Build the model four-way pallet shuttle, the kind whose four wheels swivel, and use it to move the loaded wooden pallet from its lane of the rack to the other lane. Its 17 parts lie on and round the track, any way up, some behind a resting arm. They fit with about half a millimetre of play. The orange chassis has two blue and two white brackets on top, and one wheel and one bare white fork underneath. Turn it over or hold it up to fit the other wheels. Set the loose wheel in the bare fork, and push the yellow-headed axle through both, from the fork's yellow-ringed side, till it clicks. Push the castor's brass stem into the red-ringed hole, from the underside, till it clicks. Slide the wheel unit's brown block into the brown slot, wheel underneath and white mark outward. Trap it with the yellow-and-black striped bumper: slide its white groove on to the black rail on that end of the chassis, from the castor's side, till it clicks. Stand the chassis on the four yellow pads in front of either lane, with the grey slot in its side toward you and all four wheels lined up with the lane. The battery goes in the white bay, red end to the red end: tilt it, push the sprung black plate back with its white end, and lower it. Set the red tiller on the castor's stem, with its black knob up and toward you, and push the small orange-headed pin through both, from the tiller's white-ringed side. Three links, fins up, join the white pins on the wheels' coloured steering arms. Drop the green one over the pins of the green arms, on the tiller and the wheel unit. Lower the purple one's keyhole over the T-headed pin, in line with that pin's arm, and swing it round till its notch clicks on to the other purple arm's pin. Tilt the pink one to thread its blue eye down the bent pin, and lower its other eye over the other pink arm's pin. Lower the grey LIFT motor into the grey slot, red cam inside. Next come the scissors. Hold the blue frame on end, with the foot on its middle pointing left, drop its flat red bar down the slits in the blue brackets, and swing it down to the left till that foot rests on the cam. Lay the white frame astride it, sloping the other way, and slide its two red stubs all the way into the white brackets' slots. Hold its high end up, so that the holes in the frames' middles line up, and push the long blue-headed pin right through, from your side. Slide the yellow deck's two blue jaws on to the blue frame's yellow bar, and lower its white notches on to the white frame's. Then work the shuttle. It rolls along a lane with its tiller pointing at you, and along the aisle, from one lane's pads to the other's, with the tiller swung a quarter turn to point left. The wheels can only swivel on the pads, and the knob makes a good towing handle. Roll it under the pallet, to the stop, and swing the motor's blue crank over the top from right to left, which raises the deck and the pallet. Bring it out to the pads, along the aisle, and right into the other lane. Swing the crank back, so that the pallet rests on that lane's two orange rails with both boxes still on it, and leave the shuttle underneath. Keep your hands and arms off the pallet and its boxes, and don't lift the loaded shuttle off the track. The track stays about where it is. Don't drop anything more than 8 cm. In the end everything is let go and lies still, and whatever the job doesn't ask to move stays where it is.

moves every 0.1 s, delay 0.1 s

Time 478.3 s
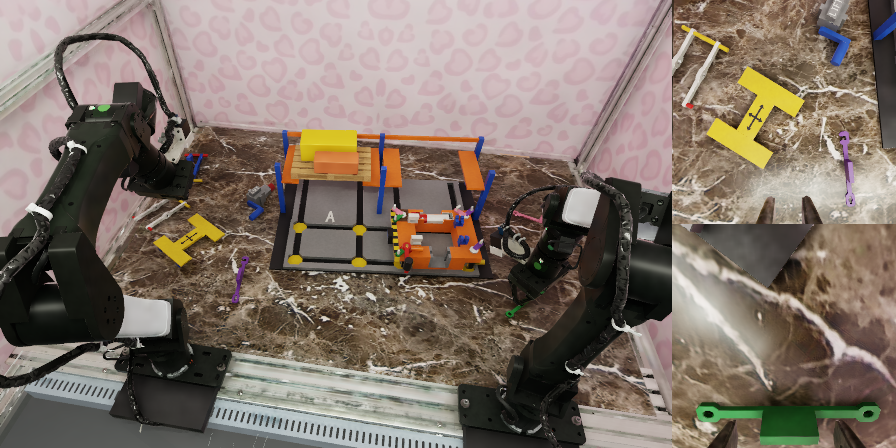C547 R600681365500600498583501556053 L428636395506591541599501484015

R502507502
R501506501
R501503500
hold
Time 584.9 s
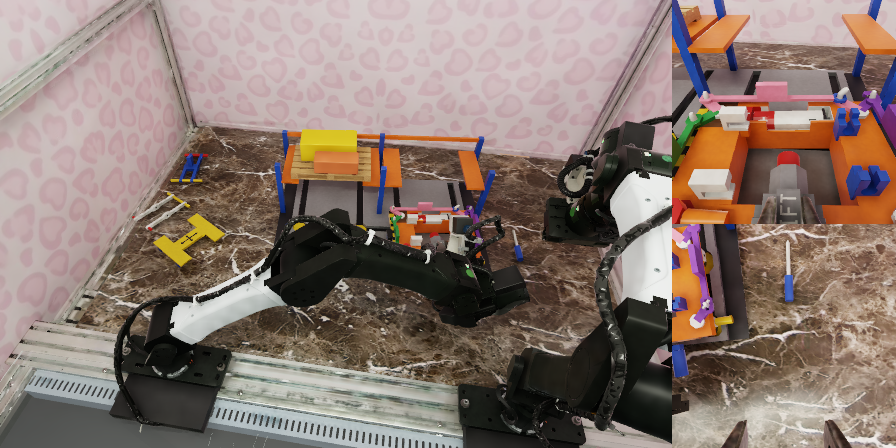C547 R598636367507591540599499484042 L557664389500529596600502499014

L501484498506498499490
L500484498507498498490
L499484500506499498490
L499484502505499499490
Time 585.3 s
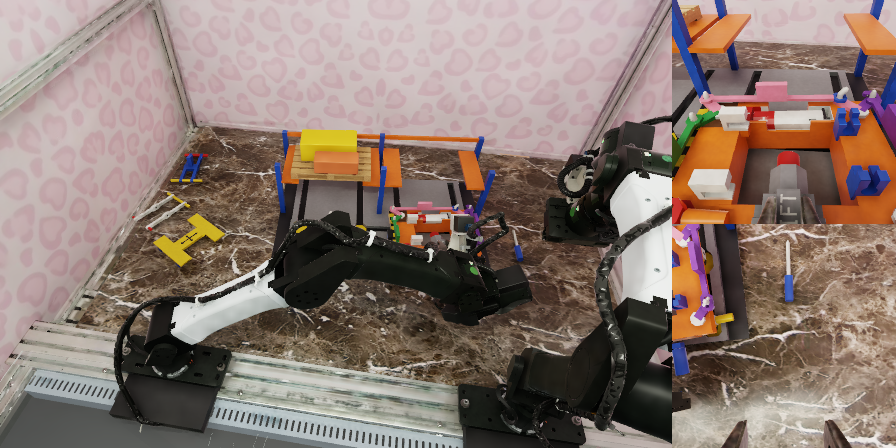C547 R598636367507591540599499484042 L558664389499529596600502500014

L499483503505499499490
L499483503503499499490
L499482502503499498490
L499481501503499498490
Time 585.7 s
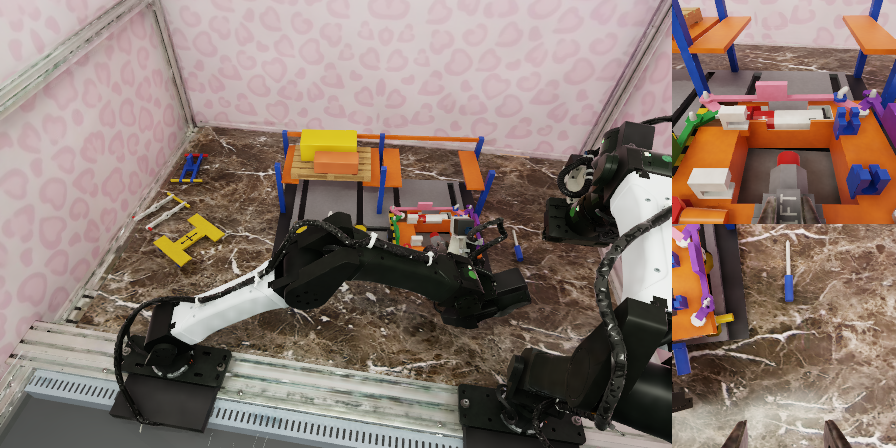C547 R598636367507591540599499484042 L558664389499528596600502500014

L499481501503499498490
L499481501503499498490
L499481501503499498490
L499482501503499499490
L499483501503499498490
L499483502503499498490
L500485502503499498490
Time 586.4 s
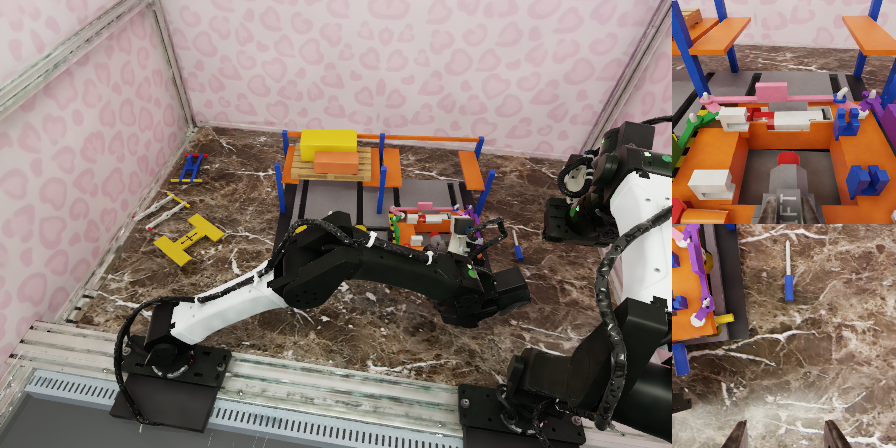C547 R598636367507591540599499484042 L558664389500528596600502500014

L500489501503499499490
L500495501503499499490
L500498501
hold
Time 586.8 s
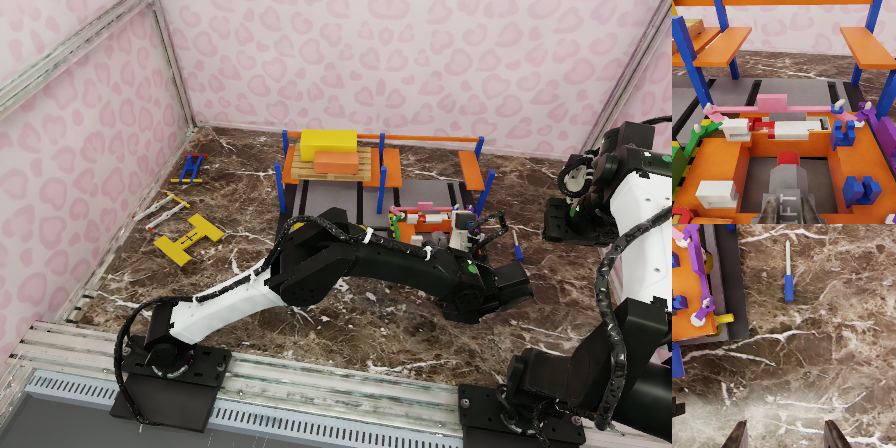C547 R598636367507591540599499484042 L558660389500527596600502500014

hold
hold
hold
L500502500
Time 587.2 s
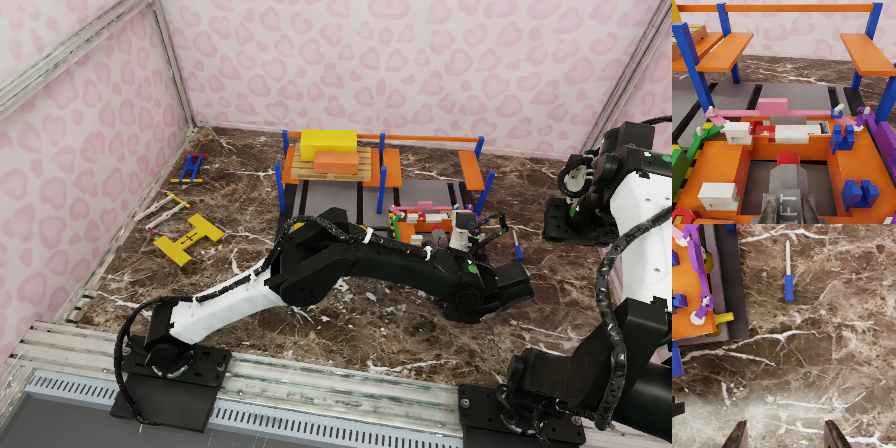C547 R598636367507591540599499484042 L558660389499526597600501500014

L500503500
L500503500
L500503500
L500503500
L500502500
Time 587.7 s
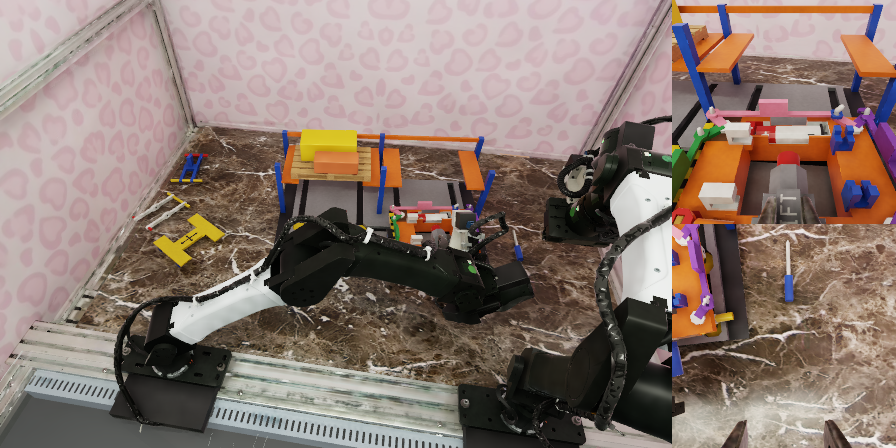C547 R598636367507591540599499484042 L558659389499525597600501501014

L500502500
L500502500
L501503499
L501504498
L501504497500501500490
L502504496501503500490
L501504497500503499490
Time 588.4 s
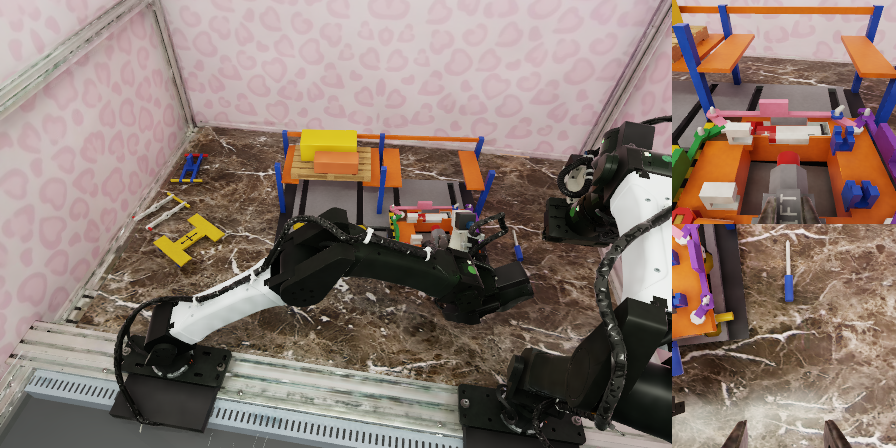C547 R598636367507591540599499484042 L557660389499524597600500501014

L501498497499503498490
L500494500497501499490
L499492503495500500490
L500492504496499502490
